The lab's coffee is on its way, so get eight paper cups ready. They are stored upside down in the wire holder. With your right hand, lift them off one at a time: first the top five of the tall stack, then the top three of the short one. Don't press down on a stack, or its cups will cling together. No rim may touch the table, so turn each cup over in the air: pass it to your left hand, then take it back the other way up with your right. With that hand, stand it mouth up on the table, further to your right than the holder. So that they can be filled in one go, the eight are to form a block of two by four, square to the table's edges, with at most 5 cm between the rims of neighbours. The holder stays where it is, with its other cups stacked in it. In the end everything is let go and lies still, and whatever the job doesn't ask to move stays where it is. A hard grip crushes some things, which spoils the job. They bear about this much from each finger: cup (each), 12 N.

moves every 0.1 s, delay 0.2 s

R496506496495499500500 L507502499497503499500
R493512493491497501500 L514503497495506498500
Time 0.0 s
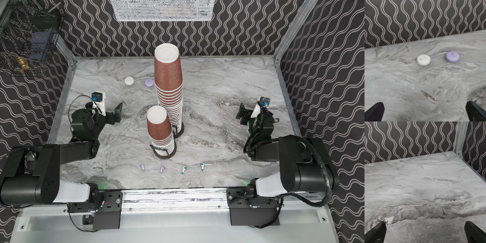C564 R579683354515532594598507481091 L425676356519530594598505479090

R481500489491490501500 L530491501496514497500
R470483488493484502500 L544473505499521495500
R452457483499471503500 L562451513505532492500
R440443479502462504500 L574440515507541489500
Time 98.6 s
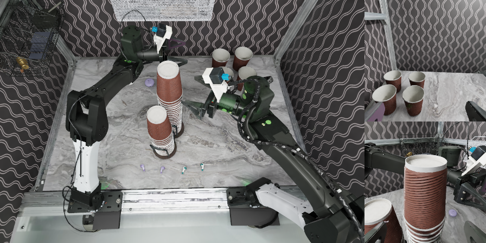C564 R506619331411510544545500589090 L505632382600501505505498400089

hold
hold
hold
hold
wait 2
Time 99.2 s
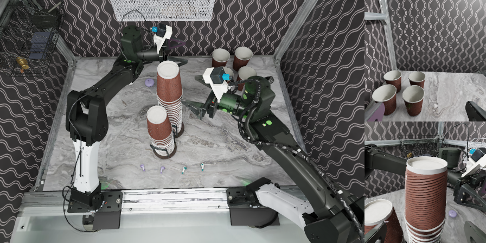C564 R506618331411510544545500589090 L505632382600501505505498400089

R496498507501502500500
R491494513503505501500
R477496520502505501500
R465502526501504501500
R463509525499502500500
R468510522499502500500
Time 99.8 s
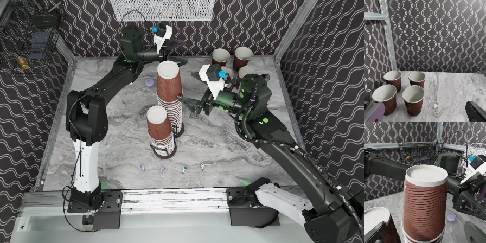C564 R499616334411508546546498589090 L505632382600501505505498400089

R477508514499501500500
R482506508499499499500
R490504505
R494504504
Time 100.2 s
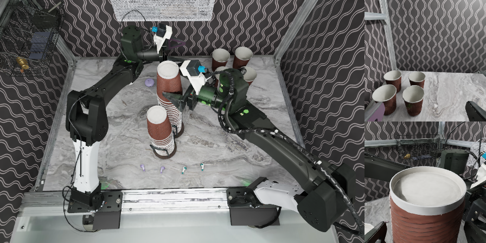C564 R491619338411510545545500589090 L505632382600501505505498400089

R496506503
R496507502
R496507502
R496507502
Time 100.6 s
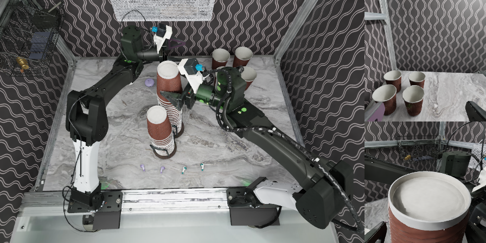C564 R490618338411510544544499590090 L505632382600501505505498400089

R497506503
R499504502
hold
hold
hold
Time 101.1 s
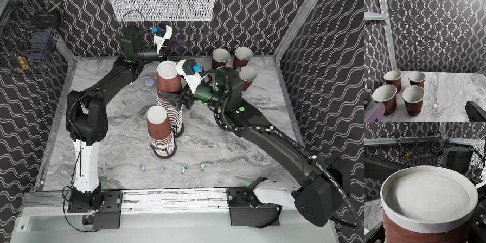C564 R489620339411511544544500590090 L505632382600501505505498400089

R500499500500500501484
R500499500500500501484
R500499500500500501491
hold
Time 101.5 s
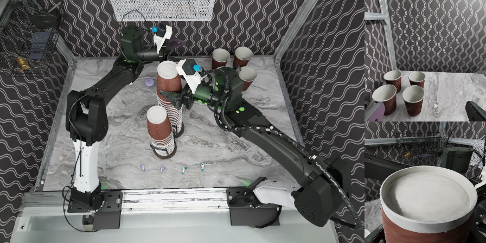C564 R489620339411511544545500590076 L505632382600501505505498400089

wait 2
R500501499498500499500
R501503498495500497500
R501491498494500496500
R502480497493500495500
R501459497494500496500
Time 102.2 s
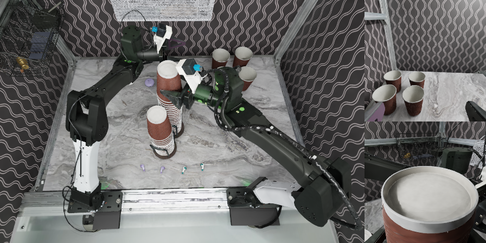C564 R489619339411513544545501589076 L505632382600501505505498400089

R501451497494500496500
R500454495493498496500
R499463493493495495500
R509474499493492495500
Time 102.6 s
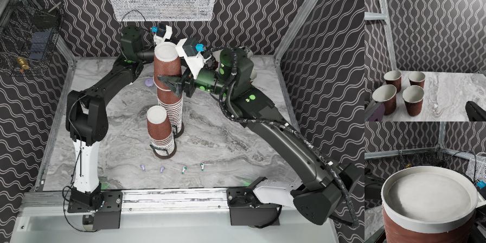C564 R489596339411508544545499590076 L505632382600501505505498400089

R519478506495490496500
R539489524500490497500
R552497537504490499500
R554524542505489498500
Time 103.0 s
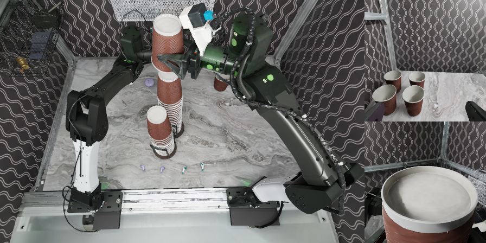C564 R495582342409506540540498591076 L505631382600501505505498400089

R549543543505487498500
R540561539504486497500
R534573538503487497500
R527581536502488498500
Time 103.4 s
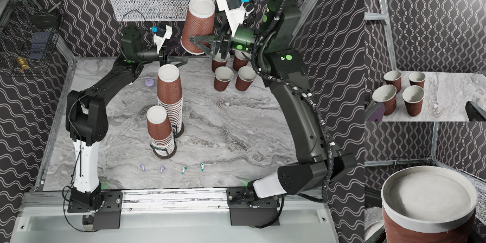C564 R514590360408505538537493592076 L505631381600501505505498400089

R523584535502490499500
R516584534502492499500
R510584533501494499500
R501575528499497500500
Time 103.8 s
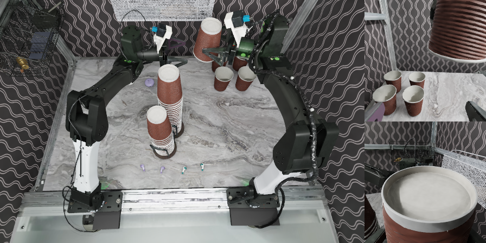C564 R521617374405507531531494595076 L505631381600501505505498400089

R495566523496499500500
R490549511495499500500 L507503504498498501500
R489535504493498500500 L513507507497496502500
R490523498493498500500 L528507508497497503500
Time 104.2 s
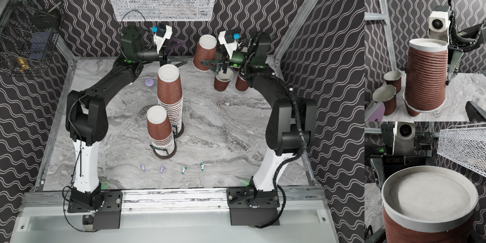C564 R521638384405508530530495595076 L505631382600501506506498400089

R494518497493499500500 L541505508498497504500
R499517498493500500500 L547507506499499503500
R501517498493500499500 L544520507496500503500
R501518498492500499500 L531530509494500503500
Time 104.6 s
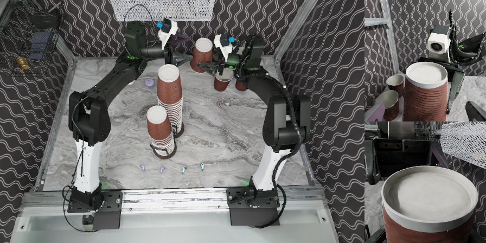C564 R519639384404507529528495596076 L514624381600501507507503400089

R501518498492500499500 L522530510495500502500
R501517498492500499500 L511525511496500502500
R501515499494500499500 L507520510497500502500
R501510499496500500500 L505518509497500502500
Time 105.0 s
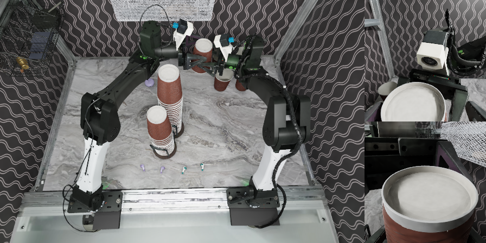C564 R519641383404509528528498596076 L522627380600502505505501400089

R501504499 L505520508496500502500
L505522508496500502500
R501497501 L505523507496500502500
R501497501 L504521506496500502500
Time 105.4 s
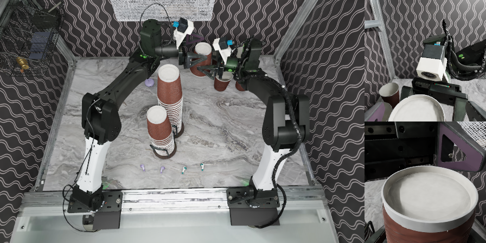C564 R519644383404510528528502596076 L523626381600502505505502400089

R500497500 L503515504497499501500
R500497500 L501505502
R500497500 L500498501
R500497500 L500498500
